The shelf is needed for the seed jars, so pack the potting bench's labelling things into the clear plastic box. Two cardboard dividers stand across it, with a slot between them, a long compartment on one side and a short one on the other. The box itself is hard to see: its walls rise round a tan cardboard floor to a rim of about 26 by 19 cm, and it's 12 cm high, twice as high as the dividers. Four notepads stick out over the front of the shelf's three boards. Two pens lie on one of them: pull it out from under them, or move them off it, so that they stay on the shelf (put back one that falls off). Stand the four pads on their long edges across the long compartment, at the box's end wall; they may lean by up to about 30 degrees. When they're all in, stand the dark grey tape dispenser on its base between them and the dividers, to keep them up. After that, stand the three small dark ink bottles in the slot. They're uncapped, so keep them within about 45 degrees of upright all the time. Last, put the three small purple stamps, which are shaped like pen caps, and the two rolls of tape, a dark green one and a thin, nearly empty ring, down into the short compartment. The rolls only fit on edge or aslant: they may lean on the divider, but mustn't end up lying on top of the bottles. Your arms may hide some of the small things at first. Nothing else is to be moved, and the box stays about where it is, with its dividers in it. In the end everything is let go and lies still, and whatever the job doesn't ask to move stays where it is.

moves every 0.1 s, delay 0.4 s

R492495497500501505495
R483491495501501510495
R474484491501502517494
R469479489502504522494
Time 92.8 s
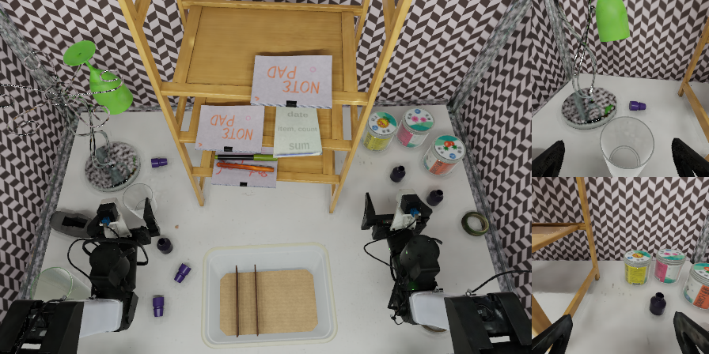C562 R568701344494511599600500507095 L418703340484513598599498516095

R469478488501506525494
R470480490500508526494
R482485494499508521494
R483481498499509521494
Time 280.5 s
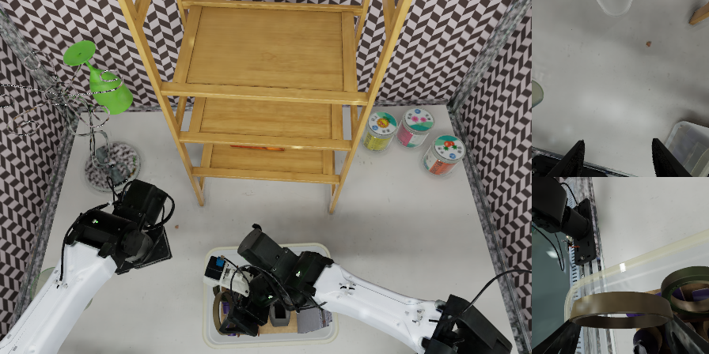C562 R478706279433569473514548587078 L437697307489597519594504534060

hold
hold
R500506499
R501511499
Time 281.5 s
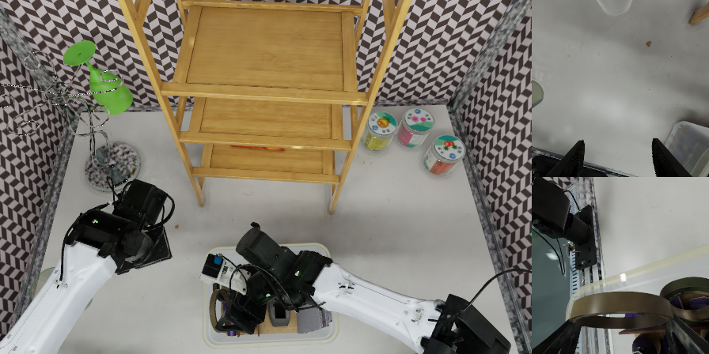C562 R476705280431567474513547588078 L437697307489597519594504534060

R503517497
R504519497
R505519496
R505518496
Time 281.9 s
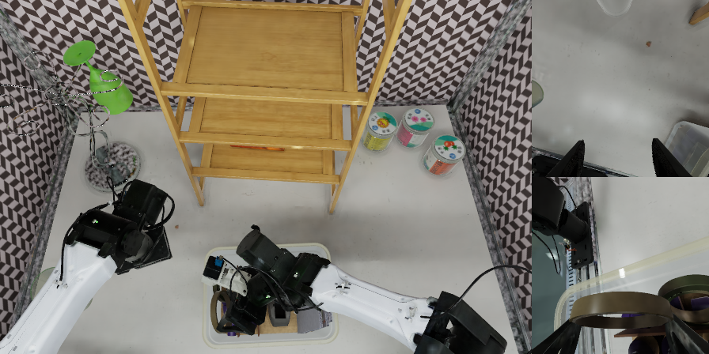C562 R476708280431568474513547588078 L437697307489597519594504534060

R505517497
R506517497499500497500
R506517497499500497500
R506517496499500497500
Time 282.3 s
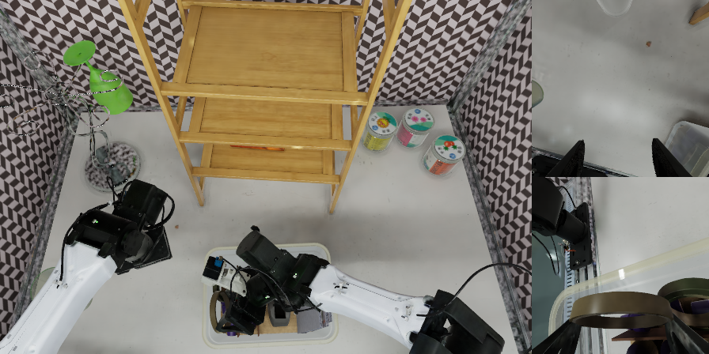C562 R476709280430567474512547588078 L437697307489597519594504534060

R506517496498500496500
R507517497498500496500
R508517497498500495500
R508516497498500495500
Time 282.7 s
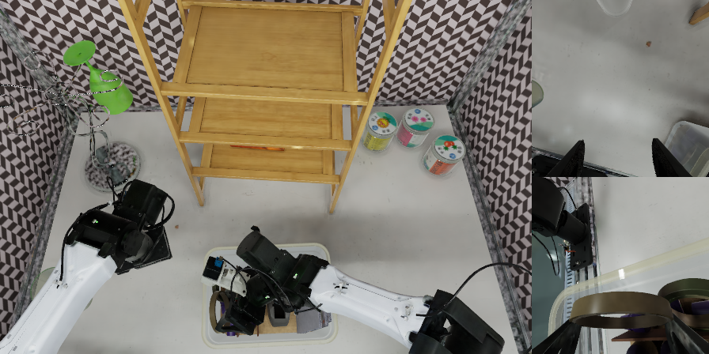C562 R475709280429566474511546588078 L437697307489597519594504534060

R508516497498501494500
R508516497498501494500
R508516497498501494500
R508516497498501494500
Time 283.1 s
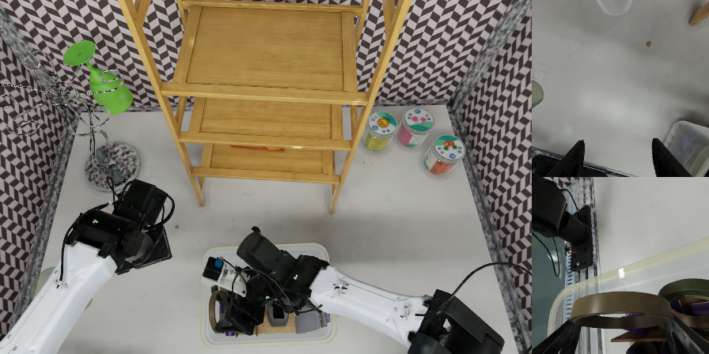C562 R475709280429565474510546588078 L437697307489597519594504534060

R508510497498501494500
R508504497498501494500
R509504499504499493500
R511504501510497492500
R510502505516495493500
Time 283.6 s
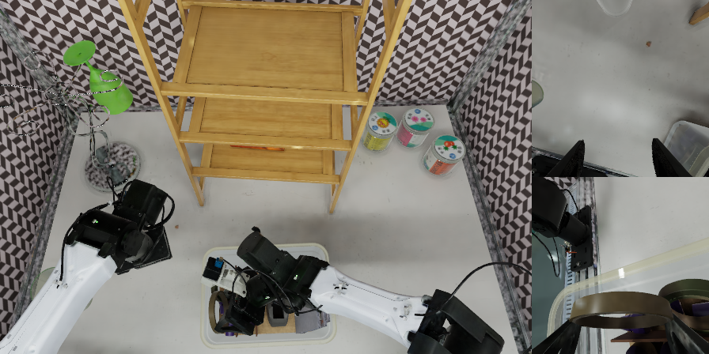C562 R475709280428565474510546588078 L437697307489597519594504534060

R507495509520493496500
R506492512523493498500
R507490514524493497500
R508495514520496498500
R508499514515499498500
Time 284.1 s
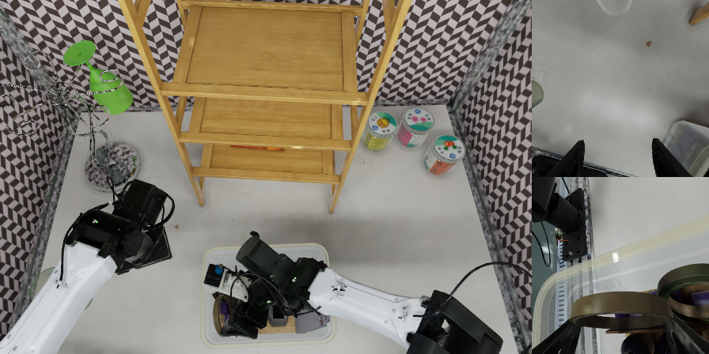C562 R478713279434571475508539592078 L437697307489597519594504534060

R508503513510501498500
R508506511508502498500
R508508511507503497500
R508511510506503497500
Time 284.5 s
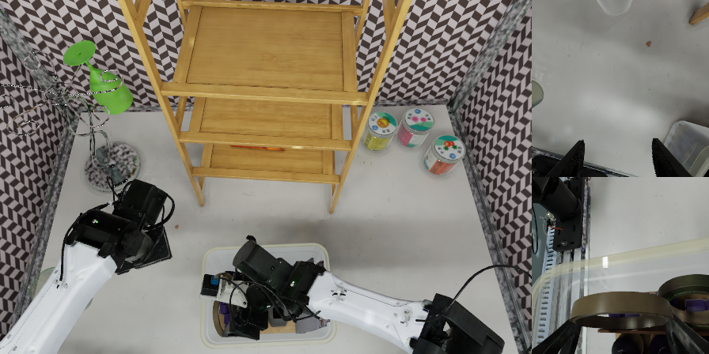C562 R477713279436574480500526597078 L437697307489597519594504534060

R509514510505504496500
R510517510505504495500
R510517509504504494500
R510516510504504494500
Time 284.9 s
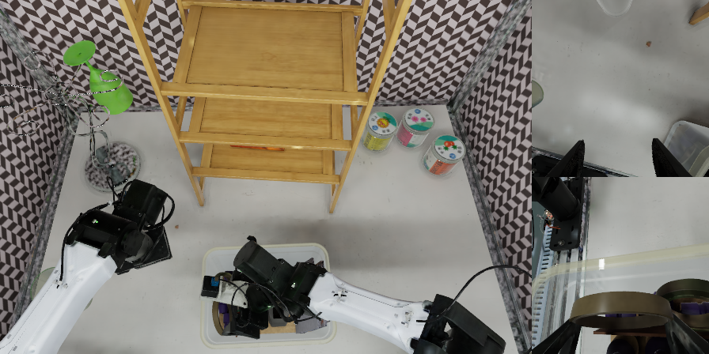C562 R477713280434573482499523597078 L437697307489597519594504534060

R511517510504504493500
R511517509504504493500
R511517509504504493500
R511516509504504493500
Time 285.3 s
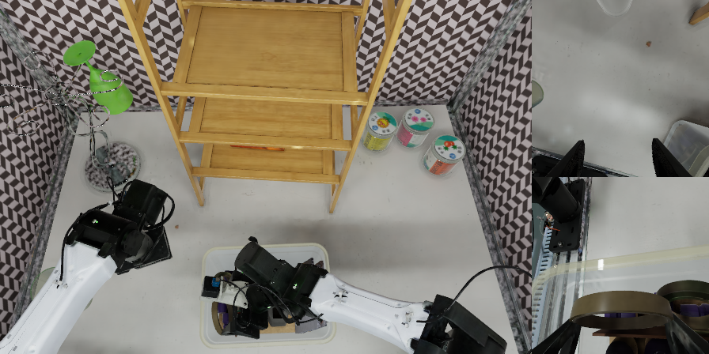C562 R477713280433572482498522597078 L437697307489597519594504534060

R511516509504504493500
R511516509504504493500
R511516509504504493500
R511516509504504493500
R511517509504504493500
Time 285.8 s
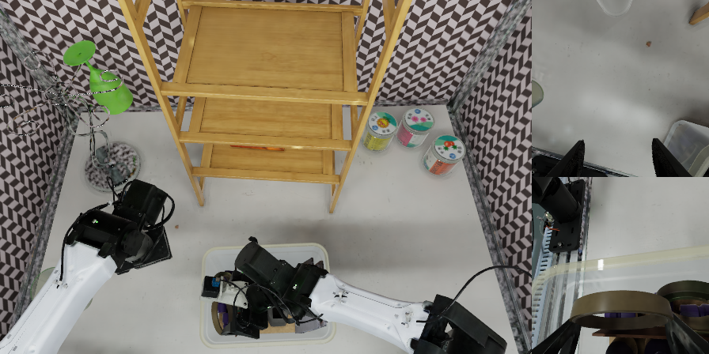C562 R477713280433572482498522597078 L437697307489597519594504534060

R511517509504504493500
R511516509504504493500
R512516509503504493500
R500500500500500500500
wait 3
R501501501501500500514
R501501501500501499507
hold
R500496501
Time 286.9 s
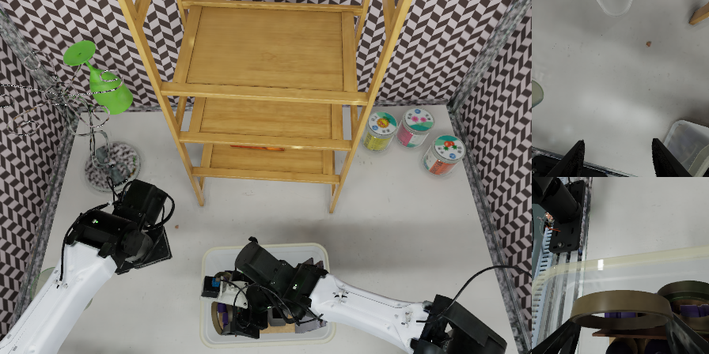C562 R476713280432572482498522598078 L437697307489597519594504534060

R500496501
R500496501
R500496501
R500491501
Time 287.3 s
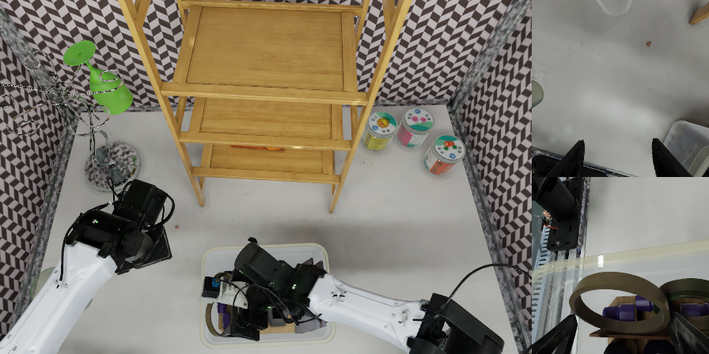C562 R477714280433572482498522597086 L437697307489597519594504534060

R499486502
R499473504
R498460507502500503500
R508455514503504503500
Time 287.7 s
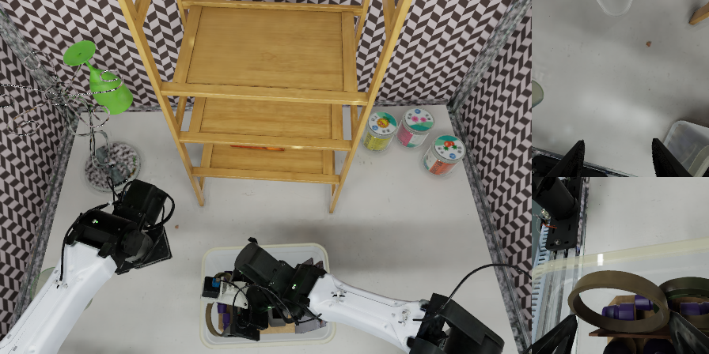C562 R477715280434573482499523597086 L437697307489597519594504534060

R520457520503509502500
R532467525502513500500
R537475529501516499500
R533482525501514499500
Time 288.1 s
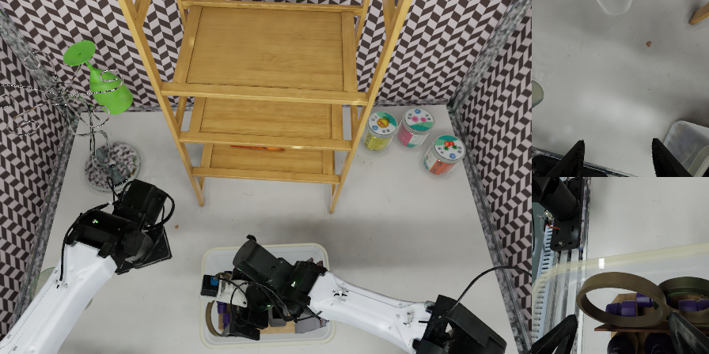C562 R477708280434573482499523597086 L437697307489597519594504534060

R535488522500515498500
R538491521499516497500
R539492522499516497500
R540490523500517498500
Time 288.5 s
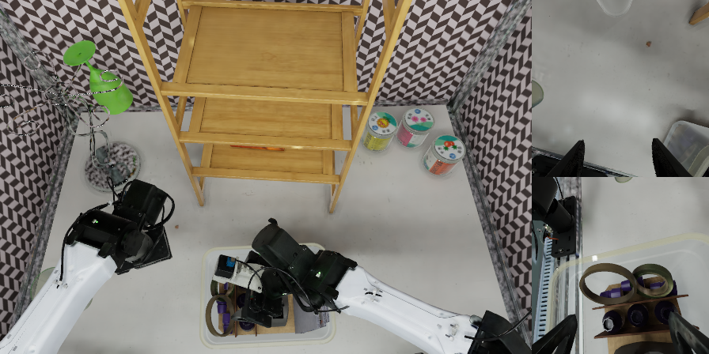C562 R486699289431573494512520597086 L437697307489597519594504534060

R541491522500517498500
R541492522500518498500
R542491522501518498500
R542491522501518498500
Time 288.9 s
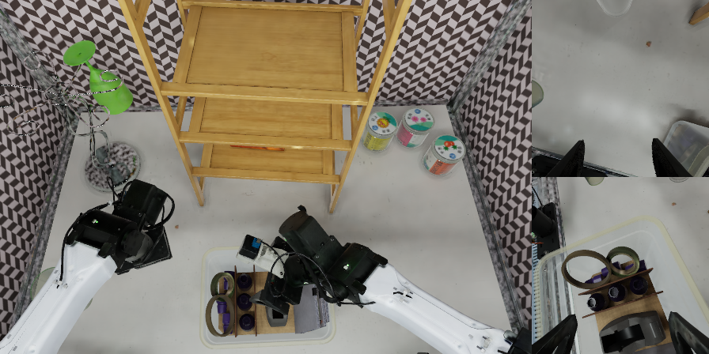C562 R497696296433574504528519594086 L437697307489597519594504534060

R542491521500518497500
R542491521500518497500
R542491521500518497500
R539489520501517498500
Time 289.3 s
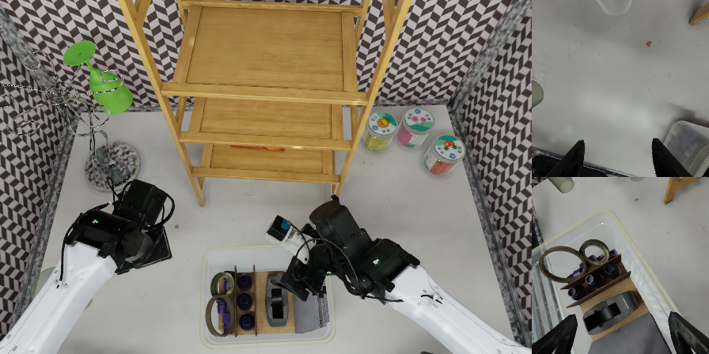C562 R509693303436575517545517588086 L437697307489597519594504534060

R536486519502516499500
R531485517503514499500
R527484516503513500500
R523483515504511500500
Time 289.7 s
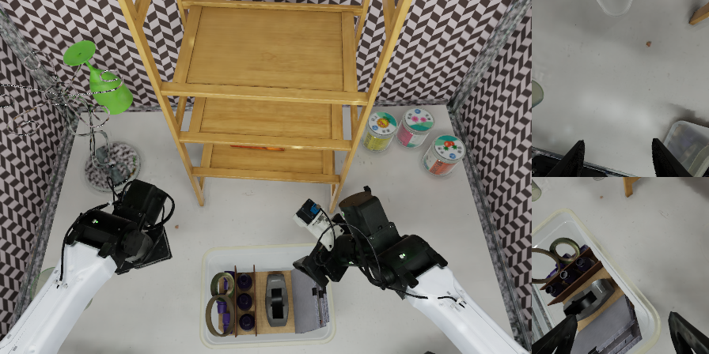C562 R522692310444578528561516578086 L437697307489597519594504534060

R515485512504507501500
R513485510504506501500
R512485510504506501500
R512485510504506501500
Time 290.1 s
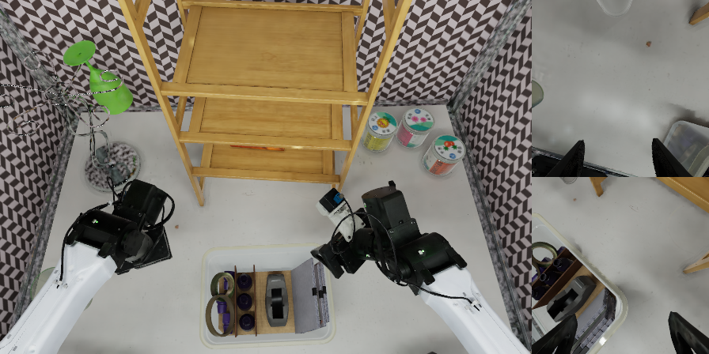C562 R531691314449579535571515569086 L437697307489597519594504534060

R511484510504506501500
R511485510504505501500
R511485510504505500500
R511485509504506500500
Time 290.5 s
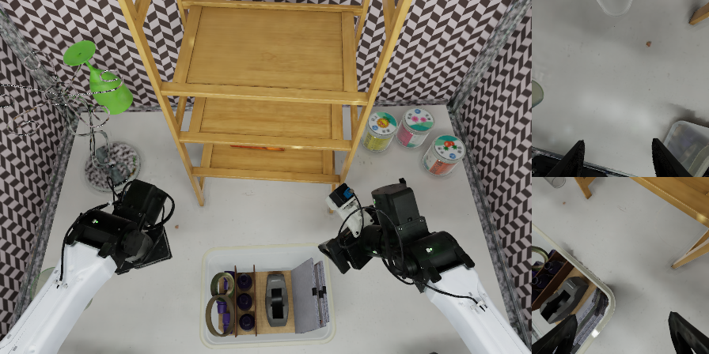C562 R534690316452579538574514565086 L437697307489597519594504534060

R508486508504504500500
R506487507504503501500
R505487506504503501500
R504487506504502501500
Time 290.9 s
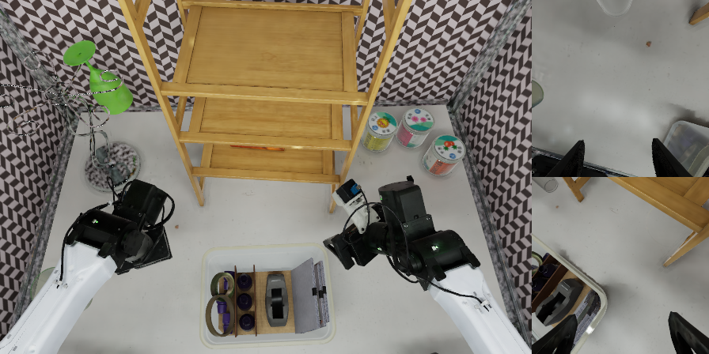C562 R537689317454579540577514563086 L437697307489597519594504534060

R503487505504502501500
R503487505504502501500
R502489505503502501500
R501493503
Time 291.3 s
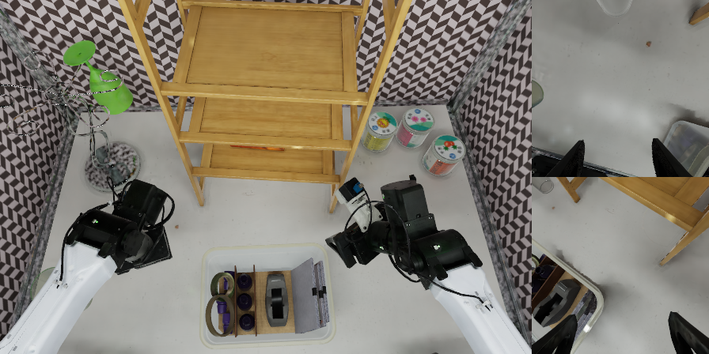C562 R538689318454579540578513561086 L437697307489597519594504534060

R501498502
hold
hold
hold
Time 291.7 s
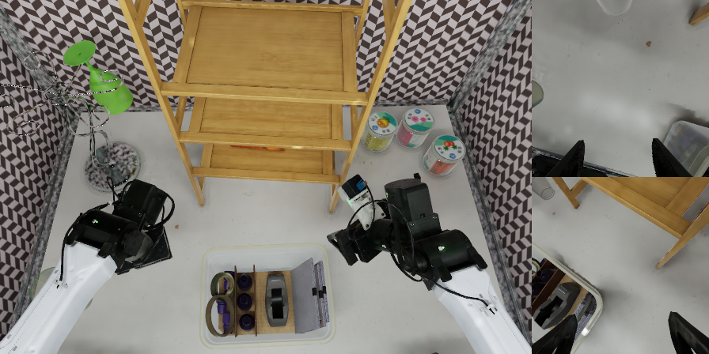C562 R538686319454578544579512561086 L437697307489597519594504534060

hold
hold
hold
hold
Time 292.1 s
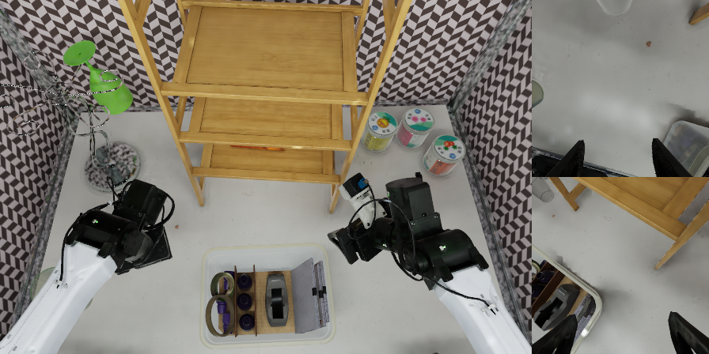C562 R538686319454578544579512560086 L437697307489597519594504534060

hold
hold
hold
hold
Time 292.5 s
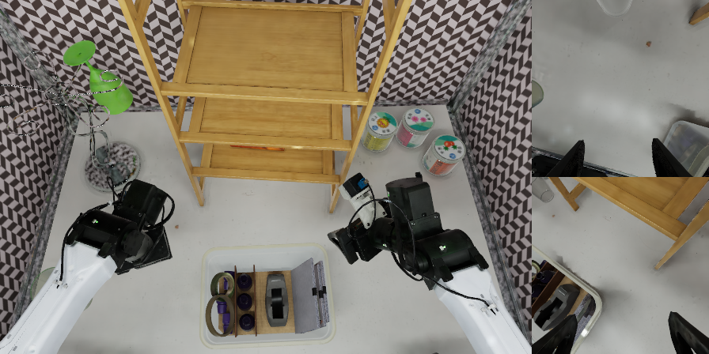C562 R538686319454578544579512560086 L437697307489597519594504534060

hold
hold
hold
hold
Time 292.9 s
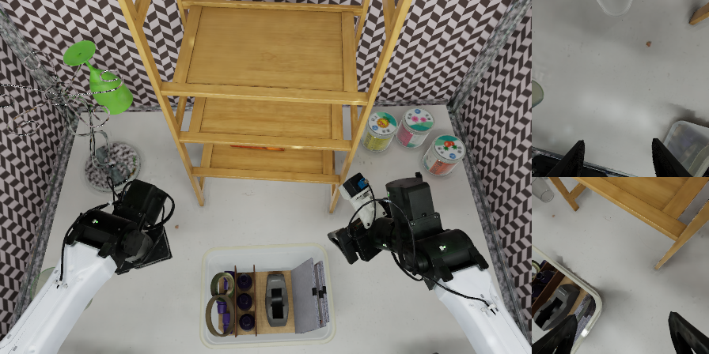C562 R538686319454578544579512560086 L437697307489597519594504534060

done
